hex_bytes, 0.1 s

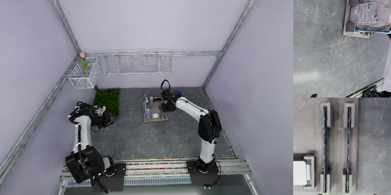R 164 784 514, -3 95 32, 99 -1 13, 50. L -219 686 364, 64 67 38, 65 -73 21, 51. Camera 889, 0 77 63, 100 0 0

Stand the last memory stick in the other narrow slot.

7FB7FF800800800800775800800800800800800710
